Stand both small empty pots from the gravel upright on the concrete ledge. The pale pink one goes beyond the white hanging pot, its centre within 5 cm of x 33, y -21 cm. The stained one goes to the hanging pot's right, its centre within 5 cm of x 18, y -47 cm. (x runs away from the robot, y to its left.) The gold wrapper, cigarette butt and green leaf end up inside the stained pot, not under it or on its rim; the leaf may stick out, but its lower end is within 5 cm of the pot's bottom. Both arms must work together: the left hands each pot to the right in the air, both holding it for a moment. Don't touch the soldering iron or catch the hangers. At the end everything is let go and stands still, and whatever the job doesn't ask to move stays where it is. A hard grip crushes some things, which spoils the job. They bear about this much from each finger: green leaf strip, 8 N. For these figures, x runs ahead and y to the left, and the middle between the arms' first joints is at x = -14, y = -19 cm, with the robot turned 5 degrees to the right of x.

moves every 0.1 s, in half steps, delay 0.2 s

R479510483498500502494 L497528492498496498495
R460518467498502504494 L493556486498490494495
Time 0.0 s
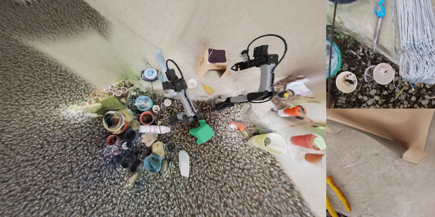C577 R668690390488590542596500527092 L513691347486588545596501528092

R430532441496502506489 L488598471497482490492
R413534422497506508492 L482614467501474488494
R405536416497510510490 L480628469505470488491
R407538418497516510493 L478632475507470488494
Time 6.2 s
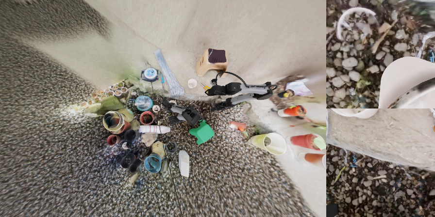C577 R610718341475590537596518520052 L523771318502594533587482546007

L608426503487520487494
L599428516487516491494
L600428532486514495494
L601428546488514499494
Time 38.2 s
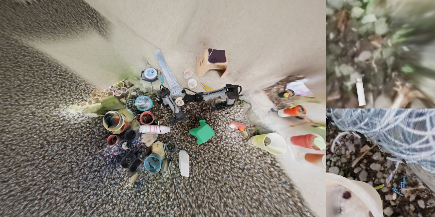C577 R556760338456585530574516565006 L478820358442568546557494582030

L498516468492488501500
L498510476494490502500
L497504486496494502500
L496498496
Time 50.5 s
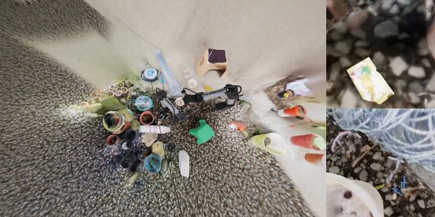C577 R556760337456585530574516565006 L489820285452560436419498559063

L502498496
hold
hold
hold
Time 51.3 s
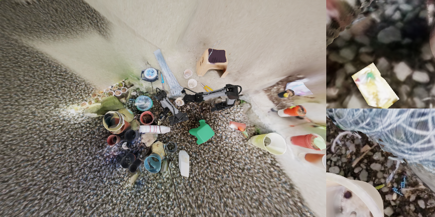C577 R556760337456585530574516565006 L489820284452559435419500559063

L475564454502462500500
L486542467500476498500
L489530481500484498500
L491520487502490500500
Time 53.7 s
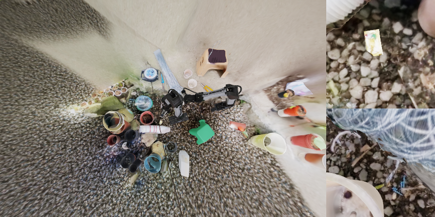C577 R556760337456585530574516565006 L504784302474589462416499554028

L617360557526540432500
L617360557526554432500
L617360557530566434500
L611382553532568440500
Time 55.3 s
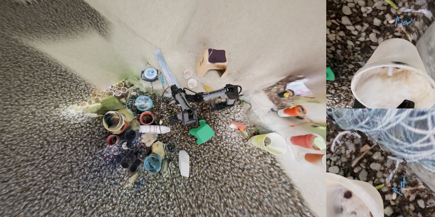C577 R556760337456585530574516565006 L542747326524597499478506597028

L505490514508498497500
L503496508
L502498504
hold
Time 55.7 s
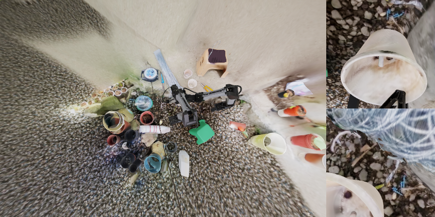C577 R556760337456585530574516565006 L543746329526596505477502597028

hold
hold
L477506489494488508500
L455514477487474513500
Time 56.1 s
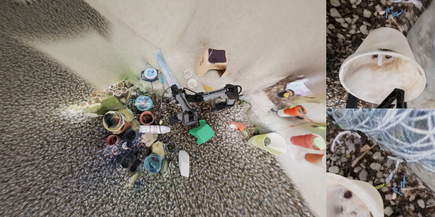C577 R556760337456585530574516565006 L543746329526596505476501597028

L429534457478458525508
L410554440470446532508
L405588424463442540508
L403608422463440544500
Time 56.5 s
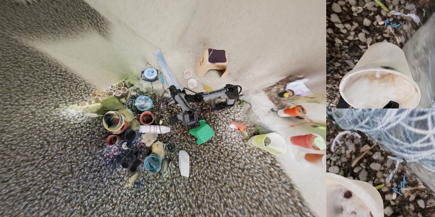C577 R556760337456585530574516565006 L535749325519598502460506592035

L403628422463444548507
L400636430467448552505
L398636437472458556507
L397634443476466561500
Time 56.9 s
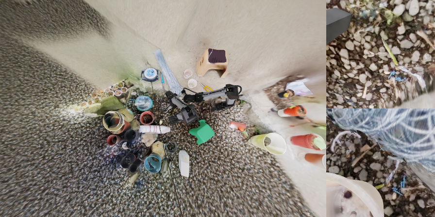C577 R556760337456585530574516565006 L523772310503598481432516571044

L399624450480482561506
L399614454482494559500
L402602458482508557507
L406596462480518557505
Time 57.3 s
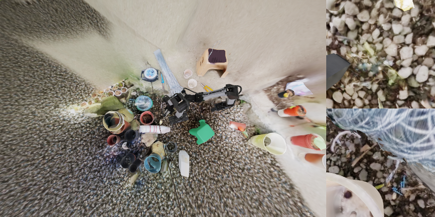C577 R556760337456585530574516565006 L513793298487592464422513561051

L416588465474526556507
L424582465470530556500
L435566476470530558500
L447554487470532560500
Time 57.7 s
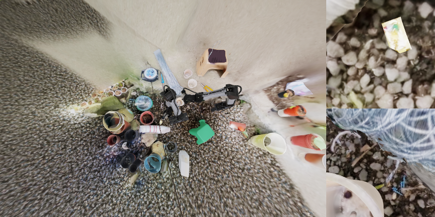C577 R556760337456585530574516565006 L507809290469583454426510566059

L463532490473524554500
L475518484477512549500
L483496479484502535500
L490482471485500523500
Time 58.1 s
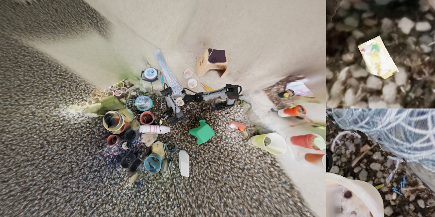C577 R556760337456585530574516565006 L501821291444567452435500576059

L496476466483500513500
L500478466482500507500
L502480466482500505500
L502482466482502503500
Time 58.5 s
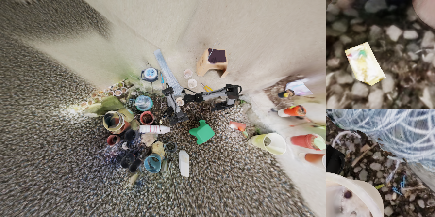C577 R556760337456585530574516565006 L500820291440564452434495575059

L502486472486502503500
L503490478488502501500
L505492484492502499500
L505494490
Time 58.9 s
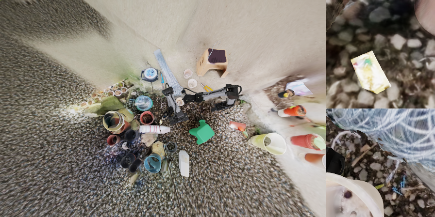C577 R556760337456585530574516565006 L500819288438560449435498576059

L502498494
hold
hold
hold
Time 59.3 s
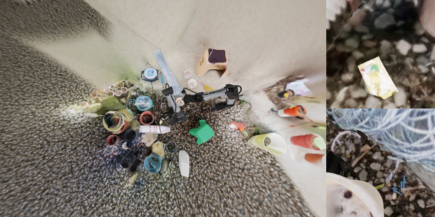C577 R556760337456585530574516565006 L500818287438559448435500576059

L489516491502486498500
L477528481502470498500
L466542474502458500500
L461546476502456500500
L464544474500458498500
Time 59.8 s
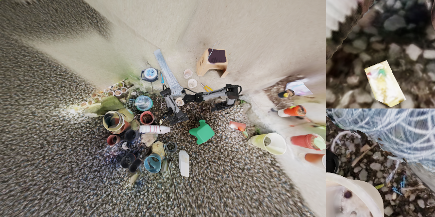C577 R556760337456585530574516565006 L497822283449560438423498563059

L466540468496456496500
L476538470496470496500
L486536473496484496500
L497530478496496494500
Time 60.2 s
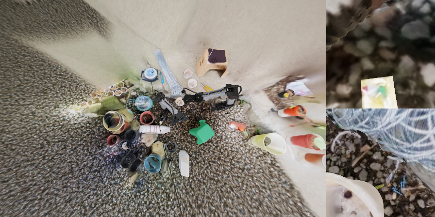C577 R556760337456585530574516565006 L491829278464560429410498544059

L493526488
L480524501
L474522504504502506500
L479522509506500504500
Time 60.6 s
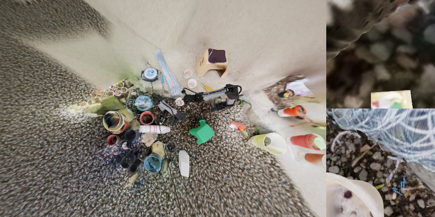C577 R556760337456585530574516565006 L492832274466557426410503543059

L483522511510500503500
L487522515512500501468
L489522515512498499468
L493522514512498497483
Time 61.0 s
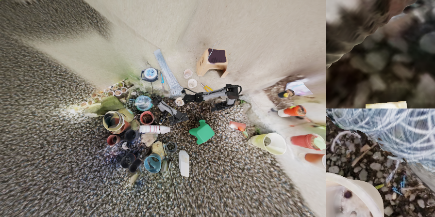C577 R556760337456585530574516565006 L491832273464555425410501544045

L495522514512498497495
L497520514512498497495
L497520514512498499495
L497518514510498499505
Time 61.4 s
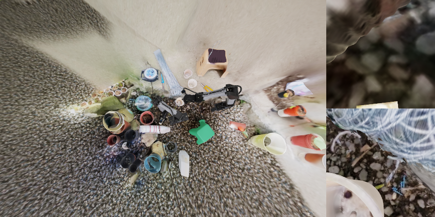C577 R556760337456585530574516565006 L490832273464555425410501544033

L497518514510498499500
L499518512510498497500
L501518510510498497500
L501518510510498497500
L501518510510498497500
L501518512510498497500
L501518512510498497500
L501518510510498497500
L501518510510498497500
L501518510510498497500
L501518512510498497500
L501518512510498497500
L501508510510498497500
L501498510510498497500
L501492516512502499500
L503484520512504499500
L506472528510512499500
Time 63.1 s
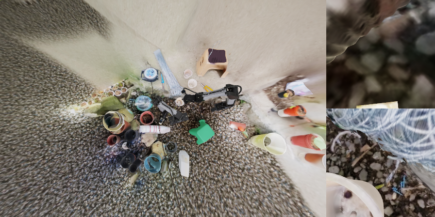C577 R556760337456585530574516565006 L491832273464557426410501544033

L506460532506516500500
L511428553510530495500
L514402567517540487500
L523382584530548474500
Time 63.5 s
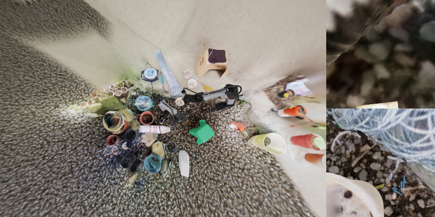C577 R556760337456585530574516565006 L496826277461563433416505553033

L528382596540548462500
L536394596547542459500
L544406593547538457500
L559414576541532456500
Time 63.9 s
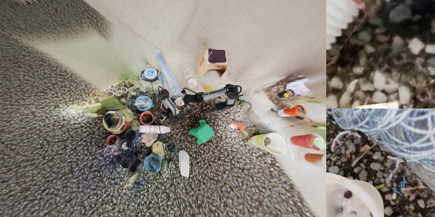C577 R556760337456585530574516565006 L499807293460582459431502572032

L574416561535528454500
L587412546527522458500
L598410532521520459500
L595402518515524457500
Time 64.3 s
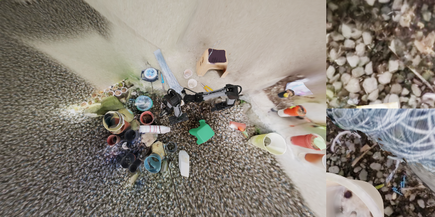C577 R556760337456585530574516565006 L507791308470595488443492582032

L590396502509524454500
L582378501505526452500
L580364505505528450500
L584360509505522446500
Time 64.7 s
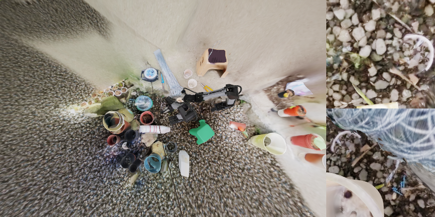C577 R556760337456585530574516565006 L517773316487599505454489588032

L587362512506516442500
L589382512504510444500
L585398515503504448500
L591430518503502450500
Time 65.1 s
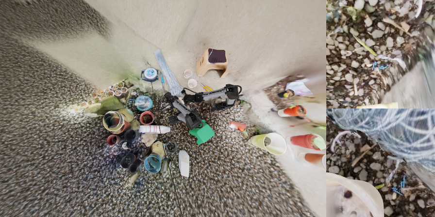C577 R556760337456585530574516565006 L525753322509599512459492591032

L593454526503502452500
L583486525502500462500
L567506524504498472500
L539506518505494484500
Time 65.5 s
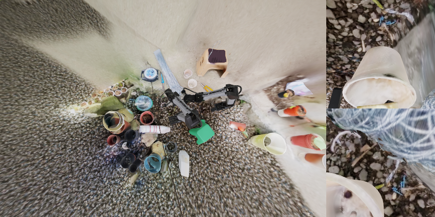C577 R556760337456585530574516565006 L538746326532594512462501593032

L519504509504492492500
L506498506502492498500
L504498502
hold
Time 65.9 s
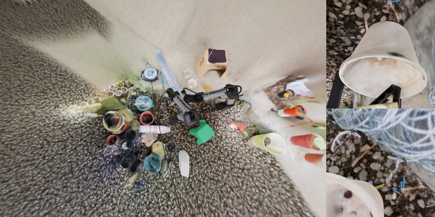C577 R556760337456585530574516565006 L542746328539591514462502592032

hold
hold
hold
hold
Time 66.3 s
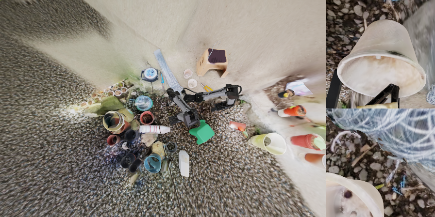C577 R556760337456585530574516565006 L543747328539591514460503592032

hold
hold
hold
hold
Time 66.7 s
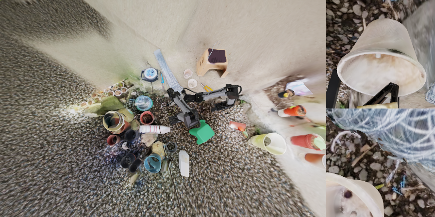C577 R556760337456585530574516565006 L543746328539591515459502591032

L512534503498504504500
L524566506496504506500
L532588508494504506500
L527592520496500508500
L514572529499498508500
L506552530503496508500
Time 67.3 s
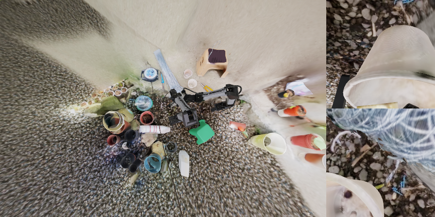C577 R556760337456585530574515565006 L550760326538592507465508593032

L496528528506494506514
L495514520504494504507
L493508510
L496508500
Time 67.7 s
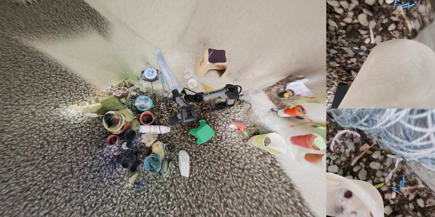C577 R556760337456585529574515566006 L551764329536593510464504593042

L498508498
L498506498
L498504498
L494486498
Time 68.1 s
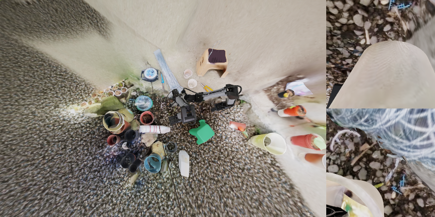C577 R556760337457585529574515566006 L550765330536593510463505593040

L488470495
L482448495
L476430494
L470414492504506502500
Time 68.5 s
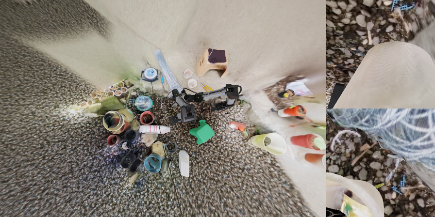C577 R556760337456585529574516566006 L549763329535593508462506592039

L467408482504510502500
L462426470506520504500
L460448461508530504500
L457478453514544507500
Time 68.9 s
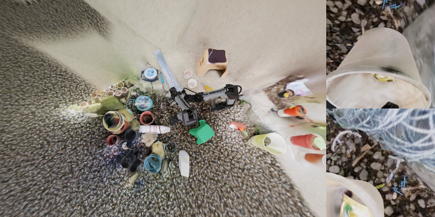C577 R556760337456585529574516566006 L542750329534593513463501593039

L451492455521554511500
L446508461529564516500
L448524461533572518500
L458546461535582520500
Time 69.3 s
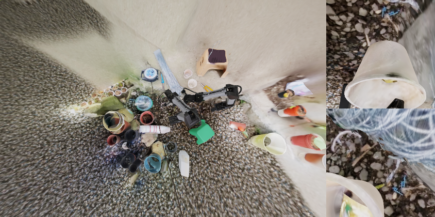C577 R556760337456585529574516565006 L534749324532593515477493597039

L460558469539588522500
L467576480545596525500
L471588490548600527500
L478602499552606529500
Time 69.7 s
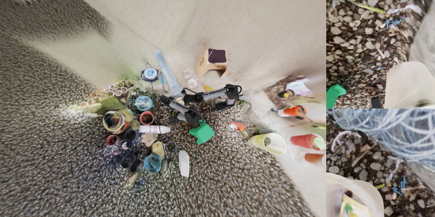C577 R556760337456585530574516565006 L530758316533593517510479597039

L479610509558608532500
L481616519560608536495
L478620527564606538495
L474616536564602540500
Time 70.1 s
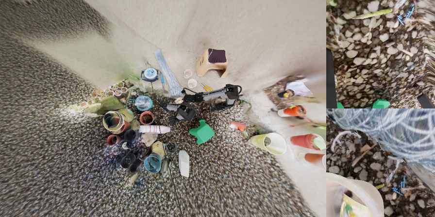C577 R556760337456585530574516565006 L533779309538591517558462572036

L469614542565598542500
L469612550565598546500
L471614554565598546500
L478604561567600546495
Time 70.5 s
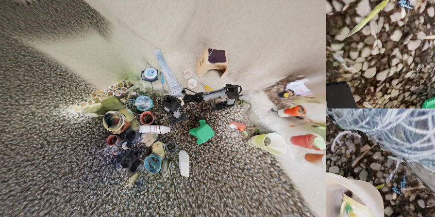C577 R556760337456585530574516565006 L536796307541590517582456536035

L482594567567602546495
L481570571567594544500
L490550565564586538500
L492528560556568532500
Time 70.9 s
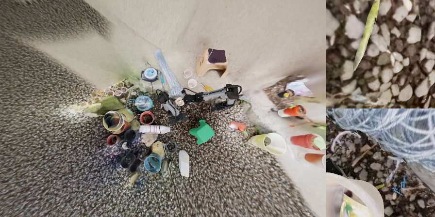C577 R556760337456585530574516565006 L538815310536591519592469477031

L497518552549556525500
L495506542535536516500
L496498532526522508500
L496494526518512503500
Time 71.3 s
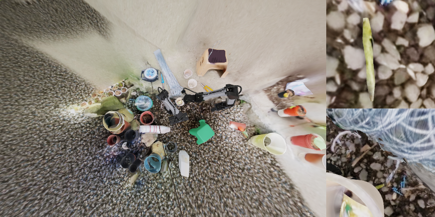C577 R556760337456585530574516565006 L538819314531592525586484451031

L503494518514508499500
L505494516512506497500
L507494514510506497500
L505496510508504497500
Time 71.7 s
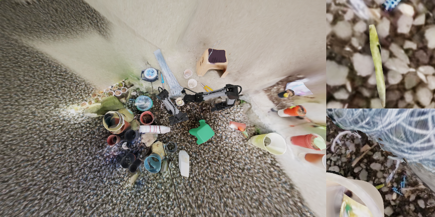C577 R556760337456585530574516565006 L537819316530591528585489448031

L504498506506502496500
L504498504
hold
hold
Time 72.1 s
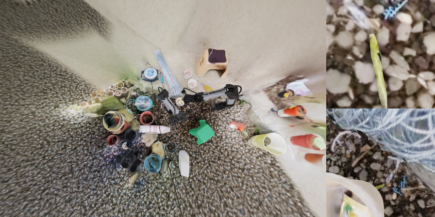C577 R556760337456585530574516565006 L537818317532589531583489445031

hold
hold
L506528506496498502500
L513556515494496504500
L515568517492492505500
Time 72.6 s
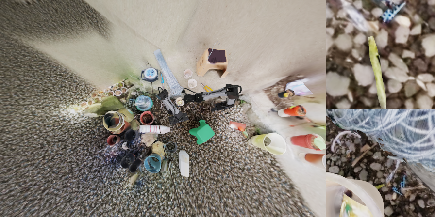C577 R556760337456585530574516565006 L538819318532589532583489446031

L507562520491488509500
L491542523495484512500
L484530525499484512500
L485522517497486510500
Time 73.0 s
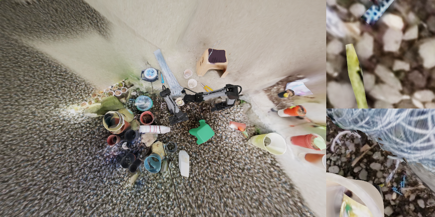C577 R556760337456585530574516565006 L543829319533590527582486445031

L489522511497488508500
L490516507497492508479
L490510503497494508479
L490506499496494506489
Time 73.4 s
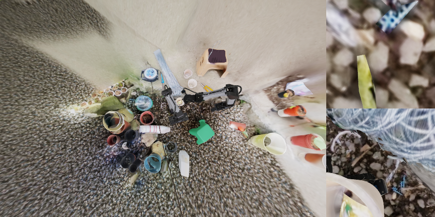C577 R556760337456585530574516565006 L543832321531591529585488448015

L490504499496496506500
L490504499496496506500
L490504499496496506500
L490504499496496506500
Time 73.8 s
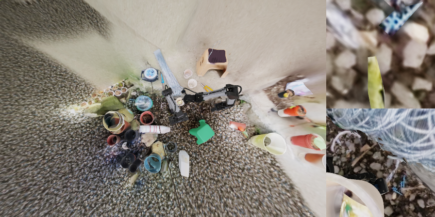C577 R556760337456585530574516565006 L543832321530591529585488449009

L490504499498498506500
L490504499498498506500
L490504497498500506500
L490504499498498506500
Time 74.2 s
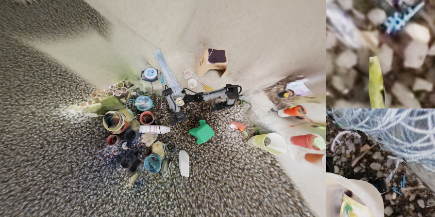C577 R556760337456585530574516565006 L542832321530591528586488450009

L490504497498500506500
L490504497498500506500
L490504497498500506500
L490504497498498506500
L490504497498498506500
L490504497498500506500
L492504499
L492504499
L492504499
L492504499
L492504499
L492504499
L492504499
L492504501
L494504500
L492504499
L490476497498498504500
L486446495498496504500
L480428493493476492500
L480420493490456475500
L481418489484434463500
L489410477481422451500
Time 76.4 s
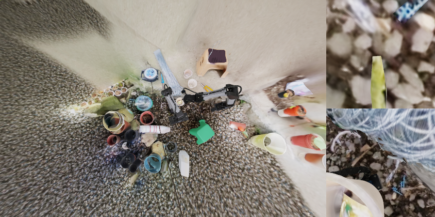C577 R556760337456585530574516565006 L535824321522593528593488464009

L506390468480416443500
L514378469480414439500
L528368474482418437500
L538368476482420437500
